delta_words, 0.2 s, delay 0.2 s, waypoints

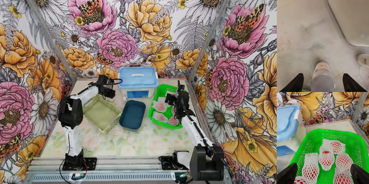R 256 674 528, 4 45 89, 99 13 -11, 92. L -228 796 640, 19 87 45, 92 -1 -38, 68. Camera 879, 0 77 64, 100 -1 0

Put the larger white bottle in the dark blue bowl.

R right 0 L left 2 down 4 near 3 tipnear 1 tipleft 1 close 1
